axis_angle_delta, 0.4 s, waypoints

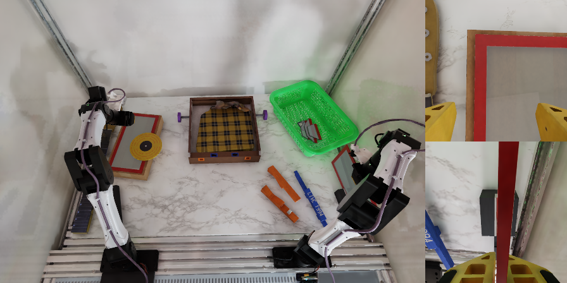R 230 -522 146, -6 0 -100, 13 -99 -1, 3. L 555 391 120, 51 -13 -85, -15 -99 5, 60. Camera -104 1 986, 52 0 -85, -2 -100 -1

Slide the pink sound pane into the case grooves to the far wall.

right position: 1.4 2.5 11.8; rotation: -0.69 -0.73 0.00 19.0; gripper: 0.0
left position: 0.0 0.0 0.0; rotation: 0.16 -0.99 -0.06 0.1; gripper: 6.0
